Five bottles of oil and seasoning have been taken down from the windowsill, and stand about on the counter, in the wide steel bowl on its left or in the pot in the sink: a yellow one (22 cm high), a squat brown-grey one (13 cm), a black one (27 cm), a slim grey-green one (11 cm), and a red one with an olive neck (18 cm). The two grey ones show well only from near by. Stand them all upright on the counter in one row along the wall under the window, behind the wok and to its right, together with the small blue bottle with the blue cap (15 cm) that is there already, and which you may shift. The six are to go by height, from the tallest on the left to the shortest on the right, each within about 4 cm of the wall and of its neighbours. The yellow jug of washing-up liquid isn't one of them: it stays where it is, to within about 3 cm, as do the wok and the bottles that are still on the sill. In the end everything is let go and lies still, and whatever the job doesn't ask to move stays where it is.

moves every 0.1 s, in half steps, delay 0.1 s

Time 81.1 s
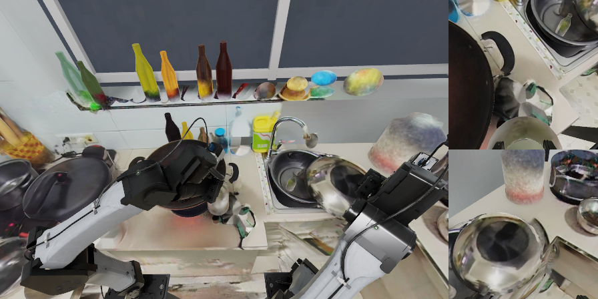C546 R599603315569544558564500423069 L489620331543572555584491447028

L538566493508526502490
L520548488505522503490
L520544488509522500490
L526548494511522497490
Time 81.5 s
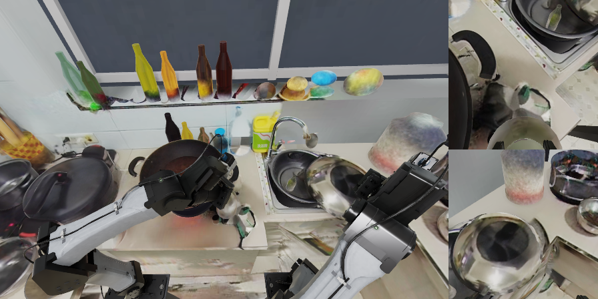C546 R599603315569544558564500423069 L496631332547571552579493439028

L528564495512524500490
L515550490508520502490
L516550493508520502490
L524556497509522500490
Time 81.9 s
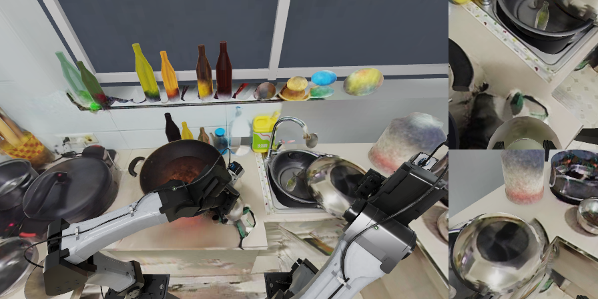C546 R599603315569544558564500423069 L502641333554568550572494430028

L530572498509524500490
L521568495504520505490
L516576495503520506490
L518576501505520503490
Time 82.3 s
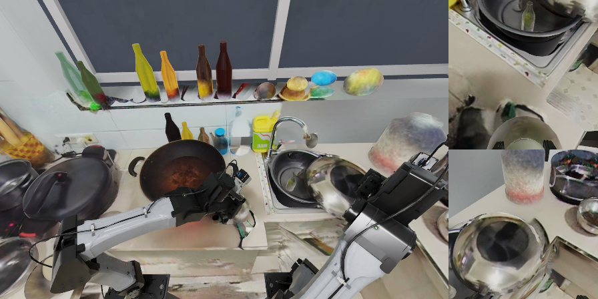C546 R599603315569544558564500423069 L508650333560565547564496423028

L519578503507520504490
L508574502503516506490
L503566499503512506490
L497550501504510502490
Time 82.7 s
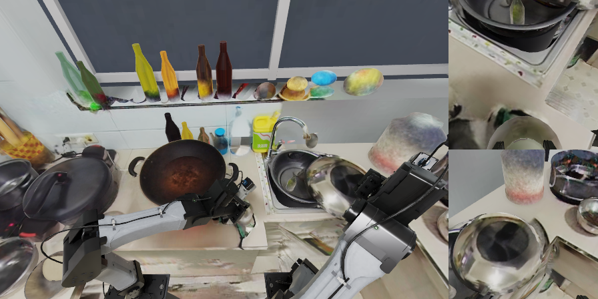C546 R599603315569544558564500423069 L513661334564564543557499418028

L495542502504508502490
L493540501502506501490
L493536501502506501490
L491532500501504503490
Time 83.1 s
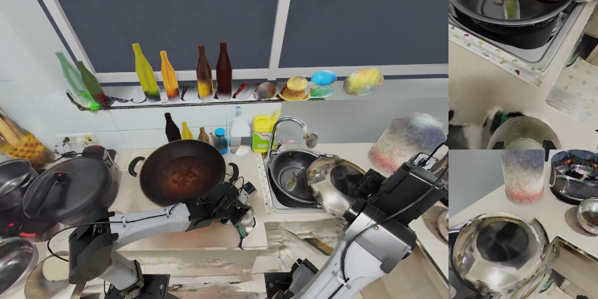C546 R599603315569544558564500423069 L514666334566563542554500416028

L488530500497502505490
L488524500
L488524500
L488524500498500504490
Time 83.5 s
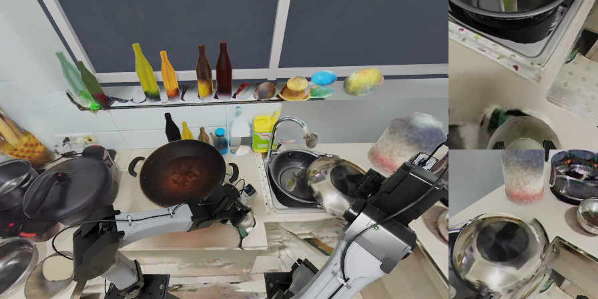C546 R599603315569544558564500423069 L514670334565564540553500415028

L488522500
L487516499
L487510499
L487508499
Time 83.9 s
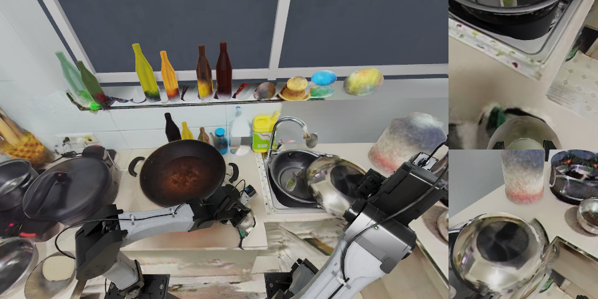C546 R599603315569544558564500423069 L514671334565565540552500415028

L487508499
L487508499
L491504500
L496498500
L494498499
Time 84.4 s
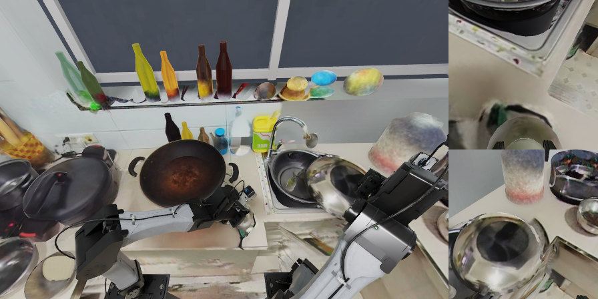C546 R599603315569544558564500423069 L513673334564566539553499415028

L494498499
L496498500
L496498500
hold
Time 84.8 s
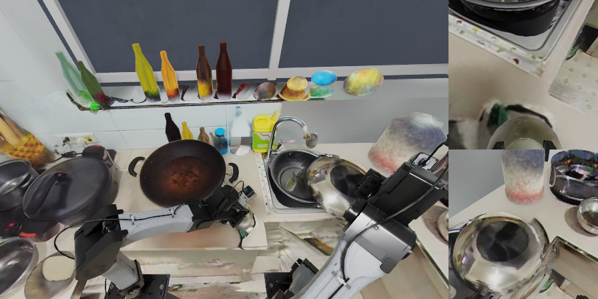C546 R599603315569544558564500423069 L513673334565565539552499415028

hold
hold
hold
L500498500502500501528
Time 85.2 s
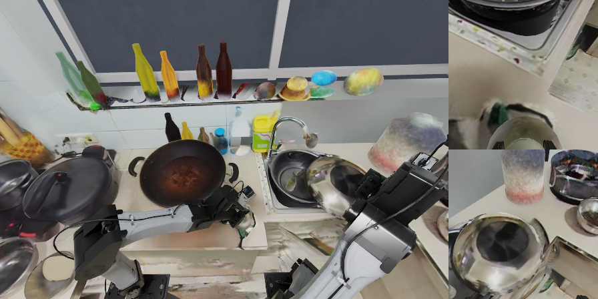C546 R599603315569544558564500423069 L513673334565565539552500415028

L500498500500500500528
L500498500500500500516
L501504498
L501506498
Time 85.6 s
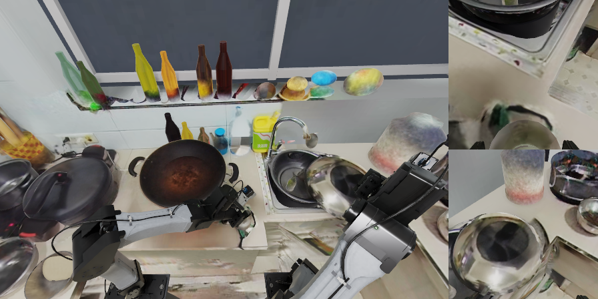C546 R599603315569544558564500423069 L513672334565565540552500415055

L501506498
R502516526495494504489 L501486498501500498500
R502532551490488510489 L499466497504500493500
R505538557489488512494 L501456498506500489500
R509548562487492511500 L490440497505496491500
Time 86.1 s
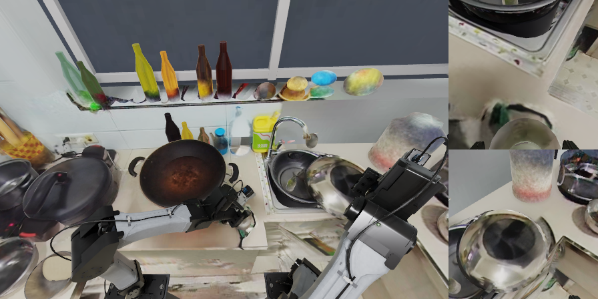C546 R598605320564547561569499427059 L512670334566564540552500415055

R506548565487492511500 L479438493502492496500
R504552568487490511500 L472430494503488499500
R507540549489496508500 L487432502506488494500
R500546546492494507500 L485418510507484492516
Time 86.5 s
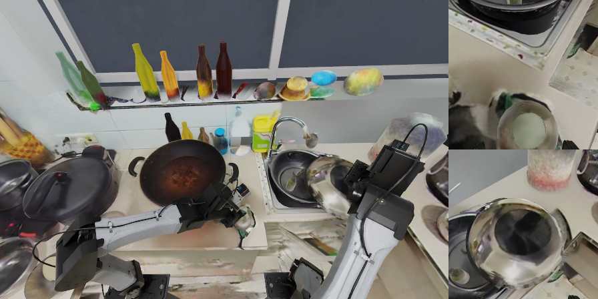C546 R598612331556555561574499433058 L507664332563566541554501416055

R495550550492492507500 L471416511506480494516
R491556559492488507500 L460404515506476494507
R495550547492492507500 L473412515508478490500
R490554543493492505500 L466418525508476490500
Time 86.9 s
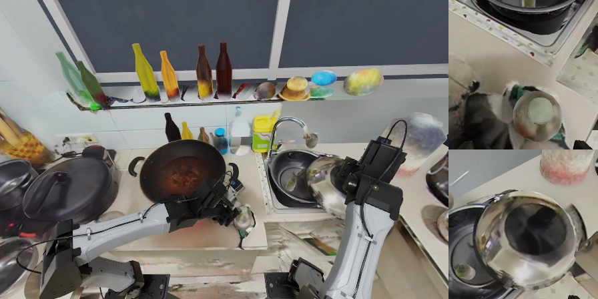C546 R598620340551560562578498438058 L501655332559567546560502420070

R485558544496490503500 L450432529504472493500
R479570550495486504500 L438428534503470495500
R485560535494490503500 L456430531507476492500
R480562532496490503500 L455434532508474490500
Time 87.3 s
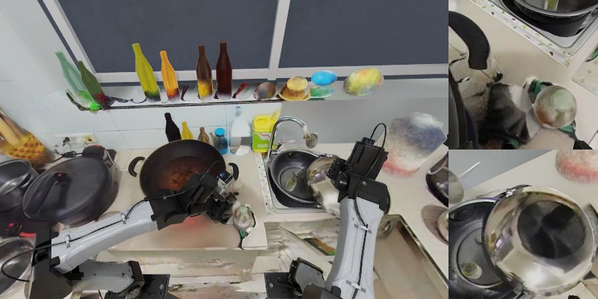C546 R596628347546561565582499443058 L492648334552567552569503428070

R474564536499486502500 L443444533506472494500
R468578537499484502500 L430446537503470495500
R475558525499488502500 L449446531507476492500
R471560523499488502500 L447446530507476492500
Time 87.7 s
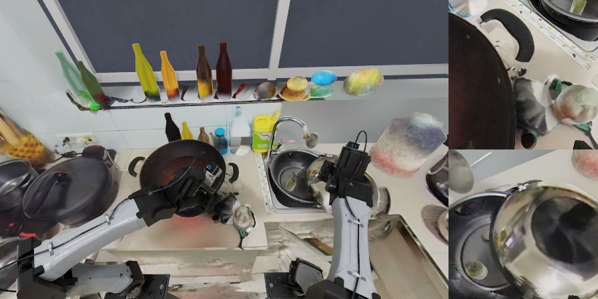C546 R593638353542561568586499448058 L481643338545567559577503437070

R468562528504484500500 L438452530505474496500
R461576529504482500500 L425452537505470496500
R467562518500484500500 L447452530507476492500
R464558517500484500500 L445454529507478492500
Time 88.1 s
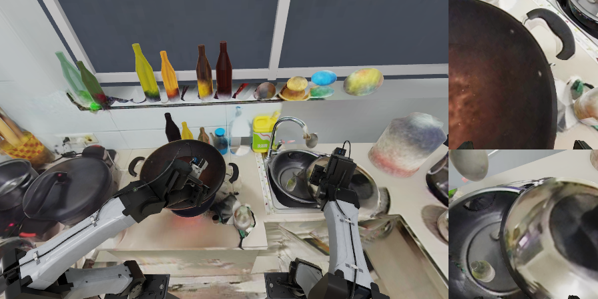C546 R589648358537559572589500454058 L470640342537567564585504447070

R463560521505482498500 L436458529506476494500
R457578524504478497500 L424456531505472496500
R465566515498482499500 L446456523507480495500
R465570515498482499500 L447456521507482495500
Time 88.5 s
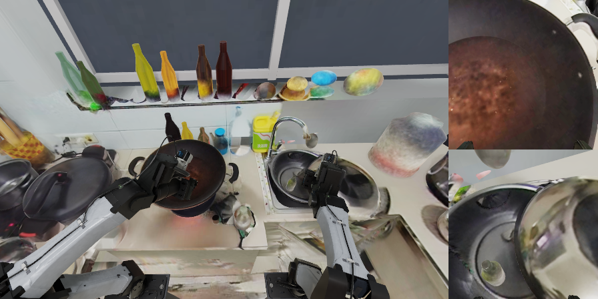C546 R584657362533554577592501461058 L459637346528567568591503459070

R462572520502482496500 L437460523507480495500
R454588521499478497500 L425458525507476495500
R462576511494482499500 L446462519507484495500
R465570510496482498500 L447462517506484497500
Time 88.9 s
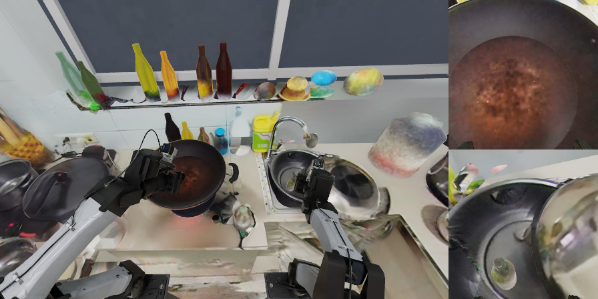C546 R579667366527551582595501468058 L447634349519566573596503472070

R463564514502482496500 L440464517506484497500
R457580513499480497500 L428462520508480498500
R463570505494484499500 L447464514508486498500
R476546498494488499500 L448464512509486496500
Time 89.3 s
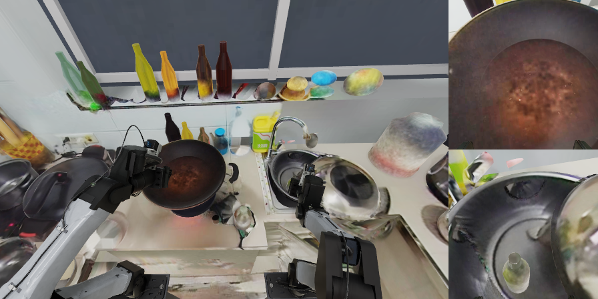C546 R575676369522548585597500475058 L435631352510565575599503484070

R486520497496492498500 L439464515509484496500
R488512498496494498500 L427464517509480496500
R490514497496494500500 L448466515508488498500
R490514497496494500500 L448466515508488498500
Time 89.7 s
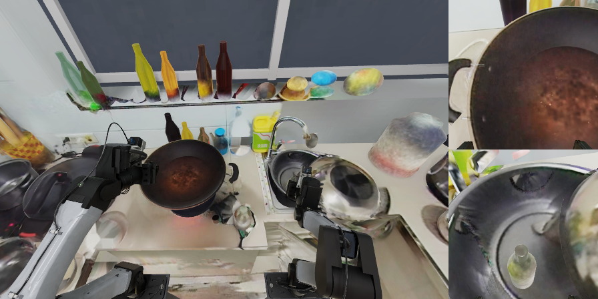C546 R574678369520548585597500477058 L424630353502564577600502495070

R490512497496494498500 L439464515510486499500
R493512496 L431464517510484499500
R495508497 L447466517510488499500
R496504500 L460466519510492499500
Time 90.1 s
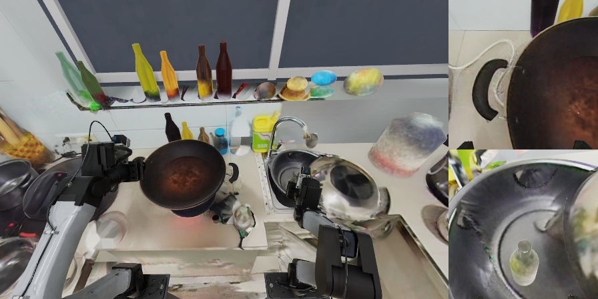C546 R573680369518549585598499479058 L411627354493562578600502508070

L466470520508494498500
L469474519507494499500
L475476521507496499500
L480478521507496499500
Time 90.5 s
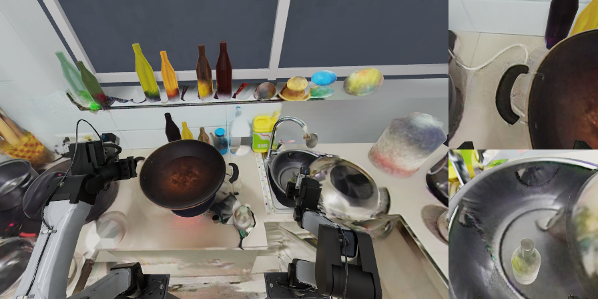C546 R572680369518550585598499480058 L404626355488561578599501514070

L482478520507496499500
L483478518505498498500
L483478518505498498500
L485478519505498498500
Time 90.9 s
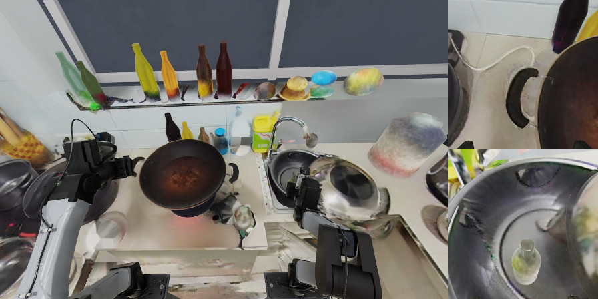C546 R572680369518549585598499480058 L401625355486560578598501518070

L488480518
L492480518
L498482517
L500482516
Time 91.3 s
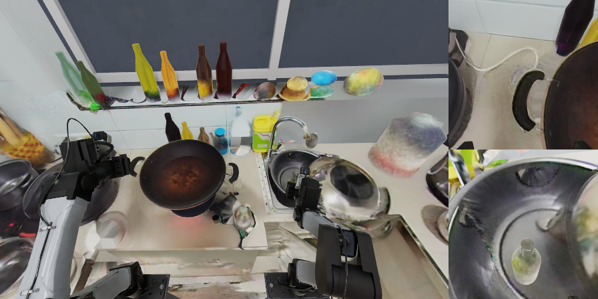C546 R572680369518549585598499480058 L399624356485560578598500519070

L500482516
L500482516
L499482515
L500486512
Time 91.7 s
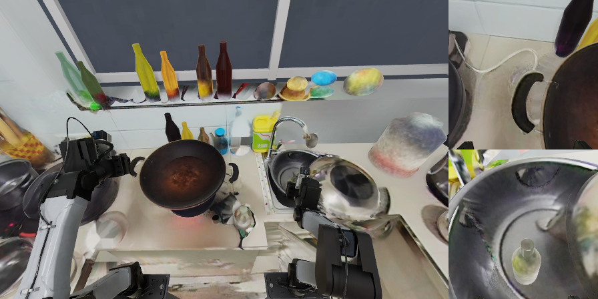C546 R572680369518549585598499480058 L399624357485560579598500519070

L501492507
L500496504
hold
hold
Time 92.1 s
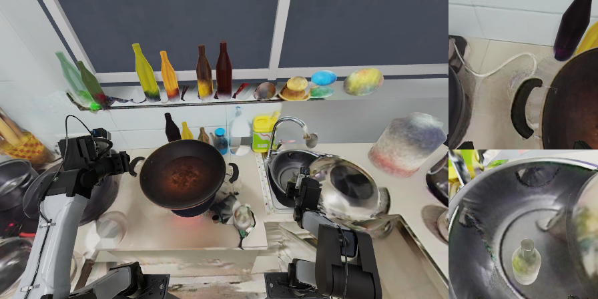C546 R572680369518549585598499480058 L399622358485559580598500518070

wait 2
R506510519
R510520540
R514526553
R516510561
R516496561506502501500
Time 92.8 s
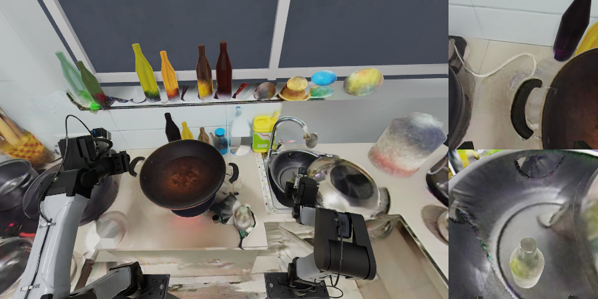C546 R573686373518552584598499480058 L399622358486559580598500518070

R515496552506502501500
R513492539
R511490534
R511488534505502498500
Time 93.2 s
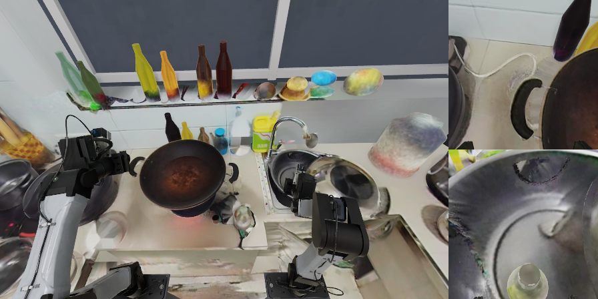C546 R574689379518552584598499480058 L399622358486559580598500518070

R511488534507502499500
R510488531
R509490530
R510488531
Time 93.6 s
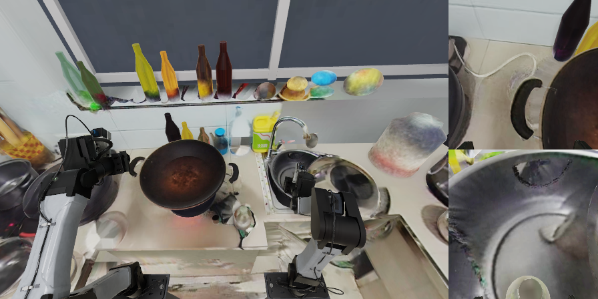C546 R575690382518551584598499480058 L399622358486559580598500518070

R510488528
R508486523
R507484520
R508482518
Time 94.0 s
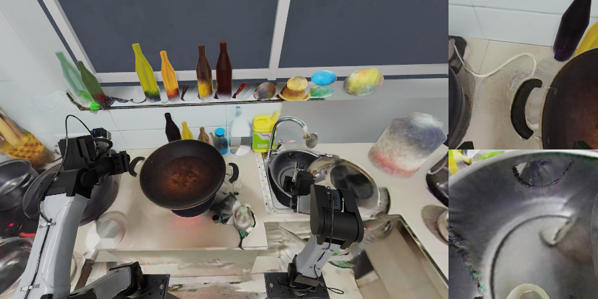C546 R575691383518551584598499480058 L399622358486559580598500518070

R508480518
R507480517
R507482516
R507486513
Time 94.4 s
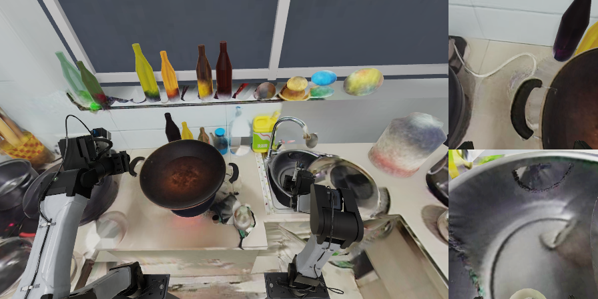C546 R576690385518550585598499480058 L399622358486559580598500518070

R506494506
R504498502
hold
hold
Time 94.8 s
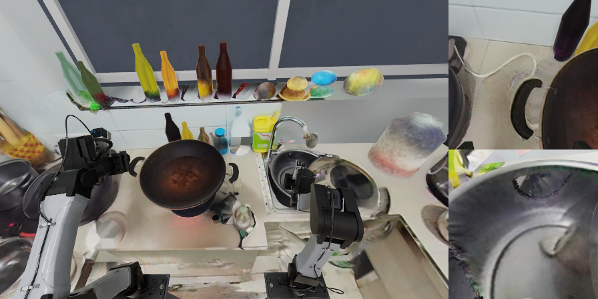C546 R576689386518549585598499480058 L399622358486559580598500518070

R500500500498500499460
R500500500498500499460
R500500500500500500470
R501502498498500499487
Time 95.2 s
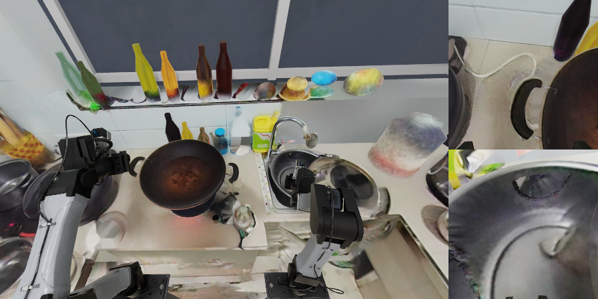C546 R576689386518549585598500480017 L399622358486559580598500518070

R501502498497500501491
R501502498498500499491
R499502497500500500492
hold
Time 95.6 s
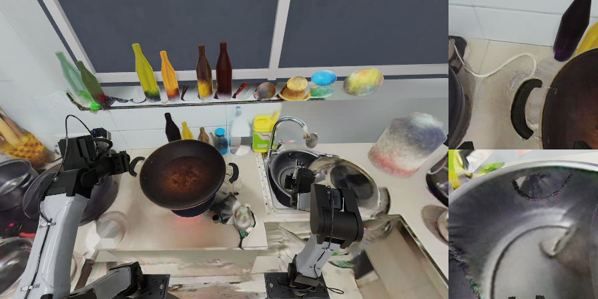C546 R576689386518549585598500480015 L399622358486559580598500518070

hold
hold
hold
hold
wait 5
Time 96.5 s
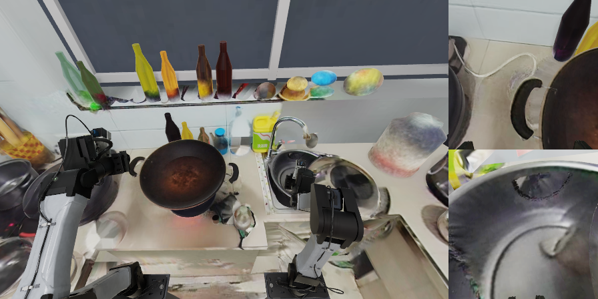C546 R576689386518549585598500480015 L399622358486559580598500518070

hold
R500484500503500499490
R501466503508500498490
R492432511508500498490
R485400519506502497490
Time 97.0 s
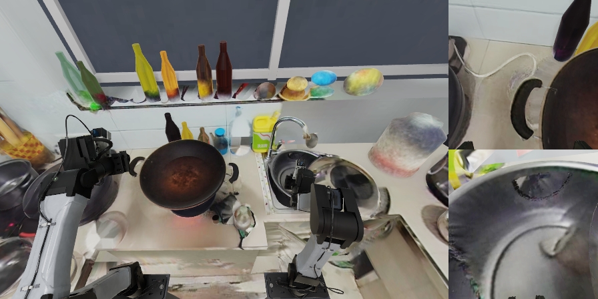C546 R576689386518550585598500480015 L399622358486559580598500518070

R471360544511504497490
R477370551518504496490
R471362557519506494490
R460374556511508497490
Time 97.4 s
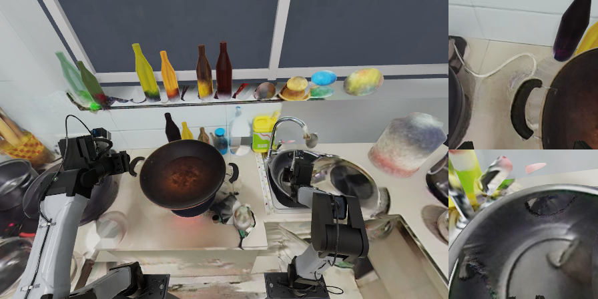C546 R571677389518551584598498480015 L399622358486559580598500518070

R441356570512508495490
R462372557518508496490
R466398550517510498490
R464434542506512501490
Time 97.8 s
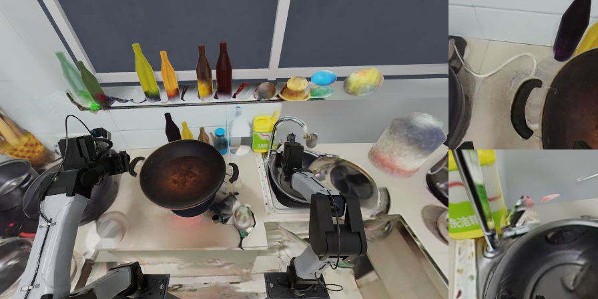C546 R563663397519550585598497480015 L399622358486559580598500518070

R446432553506510501490
R460442544508508502490
R460456544508508502490
R453470547505510503490
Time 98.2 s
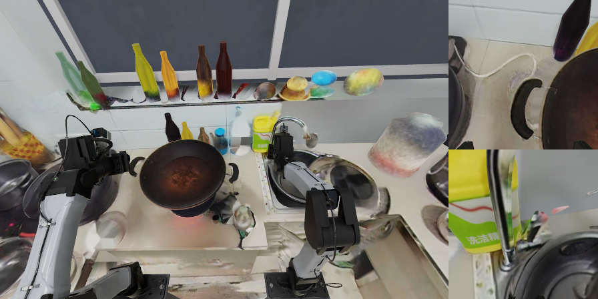C546 R555656404521550584597497477015 L399622358486559580598500518070

R433474555505508503490
R450474541505508503490
R455478541507508504490
R452482546507510504490
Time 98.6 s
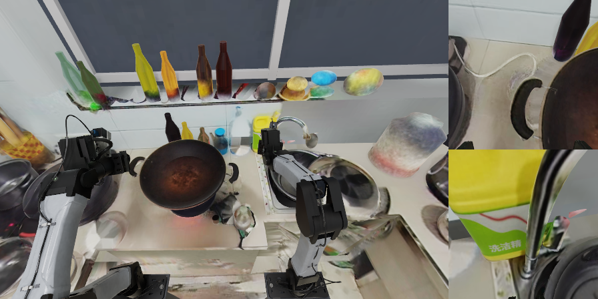C546 R546657410522551583597497476015 L399622358486559580598500518070

R436490554507508504490
R448490540505506503490
R453492540505508503490
R452492546507510504490
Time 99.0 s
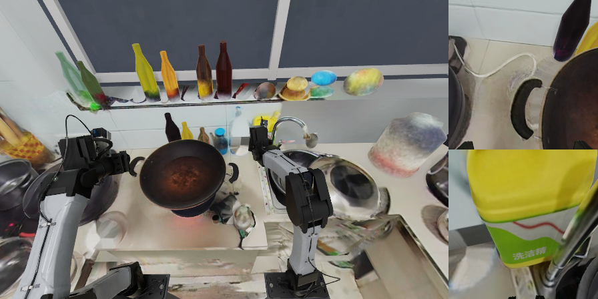C546 R536659417522552583597498475015 L399622358486559580598500518070

R439496558507508504490
R451498539505506503490
R457500545505508503490
R460498556508510502490
